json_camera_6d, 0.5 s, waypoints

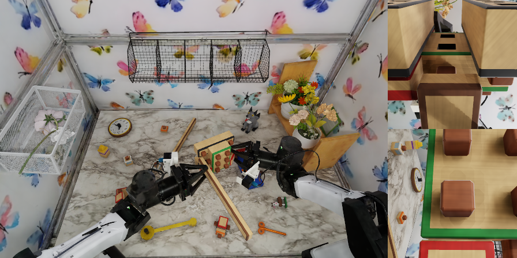R 123 77 774, -95 -20 26, -4 -71 -70, 31. L 30 128 679, 90 -34 28, -5 -71 -70, 31. Camera 867, 0 -65 -76
{"right": {"position": [0.123, 0.077, 0.774], "rotation": [-0.323, 0.672, -0.667, -0.039, -0.713, -0.700], "gripper": 0.031}, "left": {"position": [0.030, 0.128, 0.679], "rotation": [-0.440, -0.612, 0.657, -0.051, -0.713, -0.699], "gripper": 0.031}}

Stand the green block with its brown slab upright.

{"right": {"position": [0.123, 0.077, 0.774], "rotation": [-0.323, 0.672, -0.666, -0.039, -0.713, -0.700], "gripper": 0.016}, "left": {"position": [0.032, 0.125, 0.685], "rotation": [-0.441, -0.614, 0.655, -0.051, -0.712, -0.701], "gripper": 0.016}}
